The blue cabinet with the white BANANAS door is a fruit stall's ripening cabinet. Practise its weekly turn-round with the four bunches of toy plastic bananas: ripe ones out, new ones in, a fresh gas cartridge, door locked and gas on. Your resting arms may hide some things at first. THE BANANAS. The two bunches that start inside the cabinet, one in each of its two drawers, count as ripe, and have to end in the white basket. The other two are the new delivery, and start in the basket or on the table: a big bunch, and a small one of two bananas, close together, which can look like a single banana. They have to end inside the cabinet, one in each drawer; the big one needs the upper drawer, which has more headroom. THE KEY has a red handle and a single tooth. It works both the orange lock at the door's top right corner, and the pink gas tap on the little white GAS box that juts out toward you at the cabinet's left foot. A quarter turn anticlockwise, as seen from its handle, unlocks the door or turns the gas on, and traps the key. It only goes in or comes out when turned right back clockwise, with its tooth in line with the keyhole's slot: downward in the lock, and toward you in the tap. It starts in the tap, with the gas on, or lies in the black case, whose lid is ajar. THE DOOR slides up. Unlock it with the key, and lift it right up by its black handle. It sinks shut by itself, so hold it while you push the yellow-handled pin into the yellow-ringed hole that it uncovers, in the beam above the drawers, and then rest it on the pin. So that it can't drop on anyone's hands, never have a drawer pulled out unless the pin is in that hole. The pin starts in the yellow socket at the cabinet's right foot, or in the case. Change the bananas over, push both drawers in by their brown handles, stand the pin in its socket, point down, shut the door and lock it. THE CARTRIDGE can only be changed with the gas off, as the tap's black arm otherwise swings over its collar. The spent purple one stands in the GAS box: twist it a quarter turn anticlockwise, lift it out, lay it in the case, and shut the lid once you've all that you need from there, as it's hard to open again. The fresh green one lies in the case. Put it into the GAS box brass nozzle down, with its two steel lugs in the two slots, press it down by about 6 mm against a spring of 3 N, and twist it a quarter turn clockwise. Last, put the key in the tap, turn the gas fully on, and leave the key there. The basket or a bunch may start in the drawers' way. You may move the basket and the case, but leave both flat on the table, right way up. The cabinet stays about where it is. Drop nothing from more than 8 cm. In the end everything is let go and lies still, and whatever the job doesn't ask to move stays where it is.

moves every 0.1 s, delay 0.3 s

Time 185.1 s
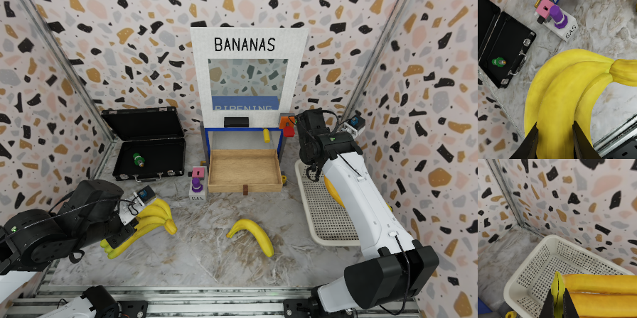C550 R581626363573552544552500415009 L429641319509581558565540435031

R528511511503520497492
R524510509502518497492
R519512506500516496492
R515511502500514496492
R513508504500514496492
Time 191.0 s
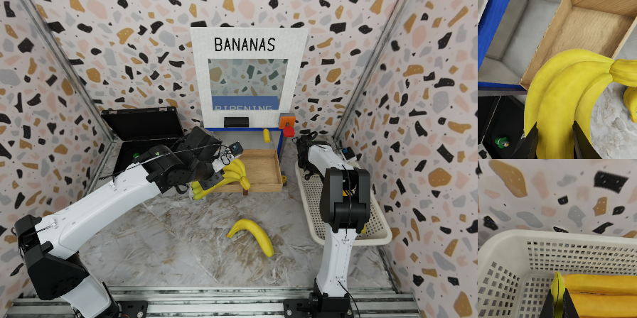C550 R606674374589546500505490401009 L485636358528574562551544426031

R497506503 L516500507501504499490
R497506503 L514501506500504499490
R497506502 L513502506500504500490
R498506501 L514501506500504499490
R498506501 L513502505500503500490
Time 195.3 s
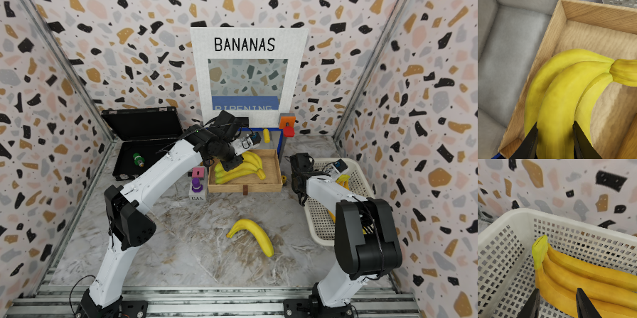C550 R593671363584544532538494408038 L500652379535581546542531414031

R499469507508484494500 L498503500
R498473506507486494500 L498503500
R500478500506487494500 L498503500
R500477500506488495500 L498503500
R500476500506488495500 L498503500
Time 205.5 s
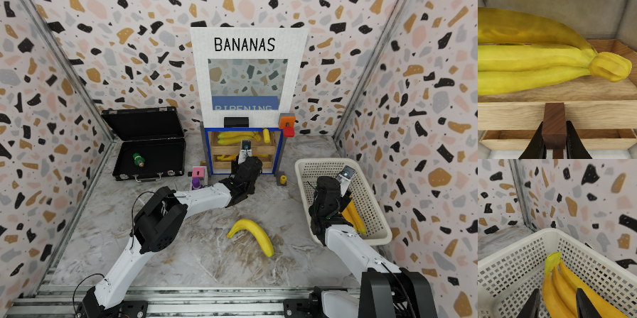C550 R591660360566529569573498432038 L506666401497521598600502503028

L499503510
L498503509
L498504506
L498505503
L498506501
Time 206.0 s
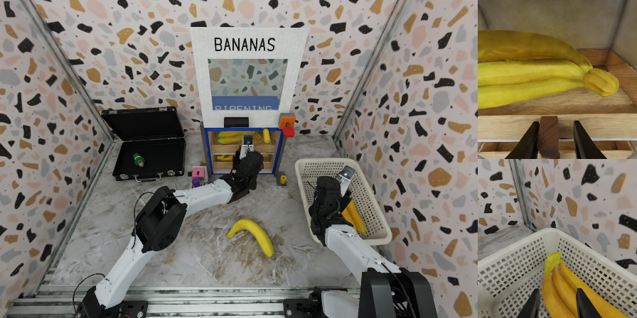C550 R591660360566528569573498432038 L507663403497520598600502503036

L498506501
L498506501
L499504501
L499503501
L499503501
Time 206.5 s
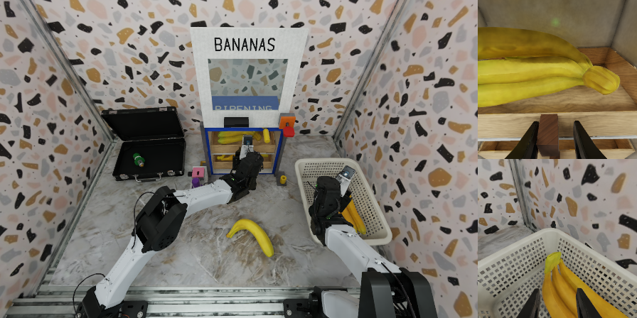C550 R591660360566528569573498432038 L507664403497520598600502502036

L499502501
L500502501
hold
hold
hold
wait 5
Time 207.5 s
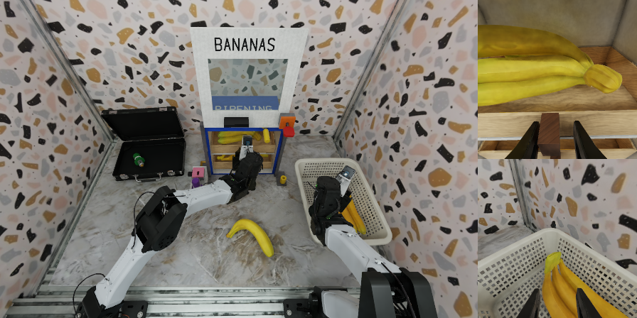C550 R591660360566528569573498432038 L507664403497520598600502502036

hold
L499497487495500500512
L500493472491500500512
L499492471490500501507
L499477463490502501531
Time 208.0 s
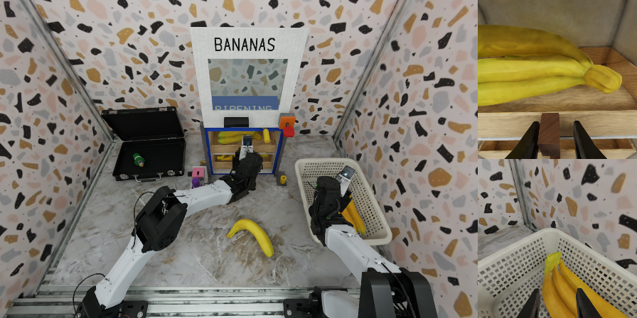C550 R591660360566528569573498432038 L507665403498520598600502502039

L502466455490504501531
L501467456490504502516
L501474461491508506500
L498485465492511511500
L494494467492515515500
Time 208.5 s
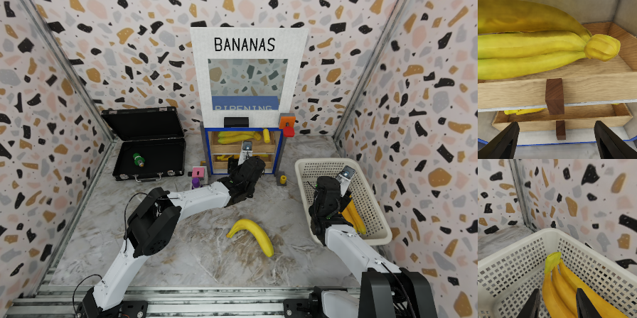C550 R591660360566528569573498432038 L506667393498533595600507499078

L496493468492517517500
L499486469494519517500
L502481469495520516500
L501481468496521516500
L501484467496521516500
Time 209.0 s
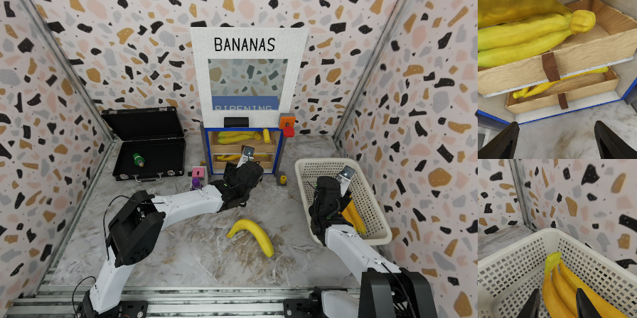C550 R591660360566528569573498432038 L504667382506543590597520484078

L500486467496522516500
L501487467497522516500
L500487466497523516500
L500487466497523516500
L500487466498523515500
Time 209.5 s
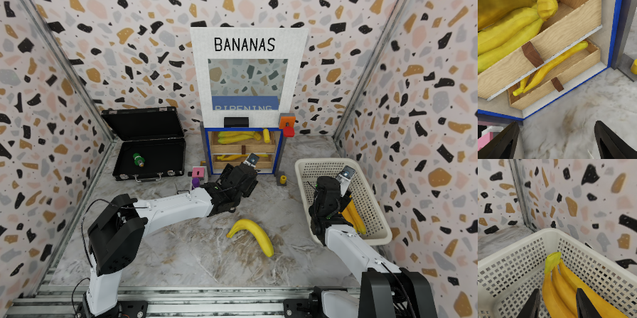C550 R591660360566528569573498432038 L503666374518552584584536460078

L500488466498523514500
L499489465498524514500
L499489465498525514500
L498489465499525513500
L498489465499525513500
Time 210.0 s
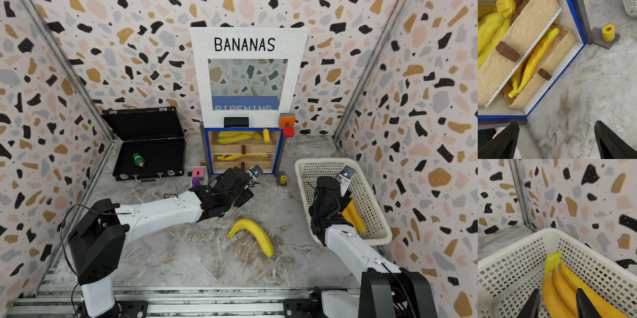C550 R591660360566528569573498432038 L502667365528559575562548439078

L498490464499525512500
L499490464499526512500
L498492463499526511500
L498492463500527511500
L497492462500527510500
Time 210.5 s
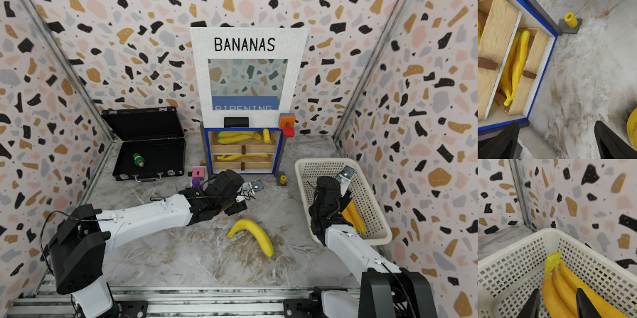C550 R591660360566528569573498432038 L502667356538566565534555424078

L497492462500527509500
L497492461500527509500
L497492461500528508500
L497493460500528507500
L496494460500529507500
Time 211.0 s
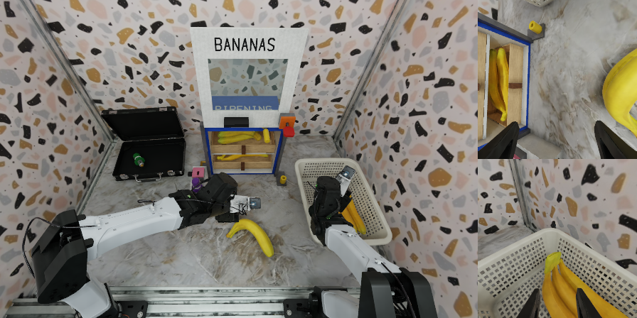C550 R591660360566528569573498431038 L501667347546572551503557418078

L496494460500529506500
L496493460500529505500
L496495460500529505500
L496496461500527505500
L497496468500521503500
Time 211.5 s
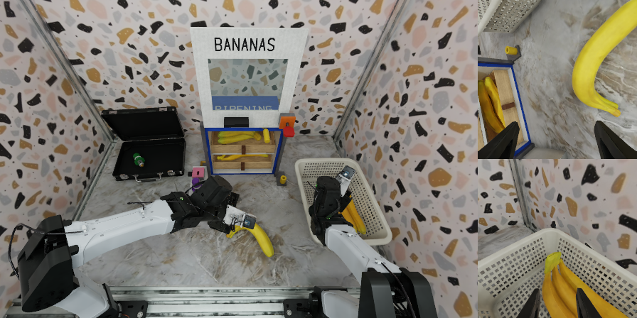C550 R591660360566528569573498431038 L501668336553576536472556422078

L500499475499515502500
L503500482499509501500
L505501486499506500500
L505503487498505500500
L506505489498504500500
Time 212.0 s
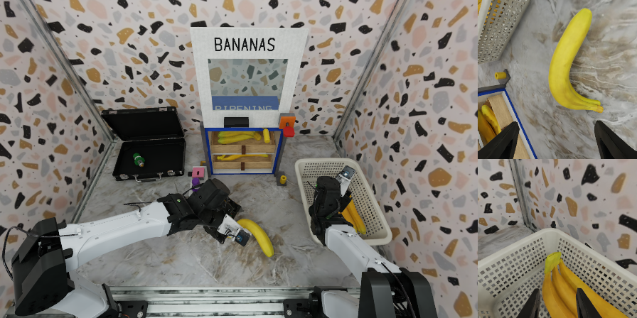C550 R591660360566528569573498431038 L502670329557579524451555432078

L507507490498504501500
L507508491498503501500
L506506491498503500500
L504502491498502500500
L503500491
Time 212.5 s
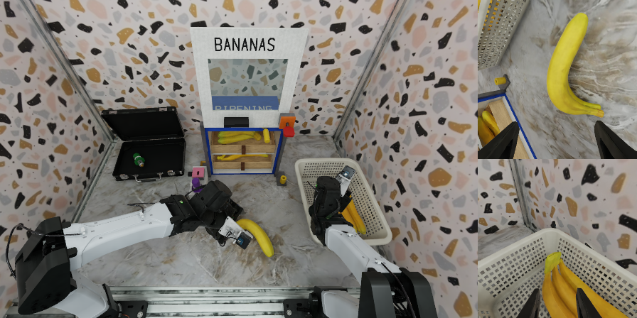C550 R591660360566528569573498431038 L504671328557579522449556434078

L502500491498502500500
L502500491498502500500
L502500490498502500500
L502500490498502500500
L501501490497502501500
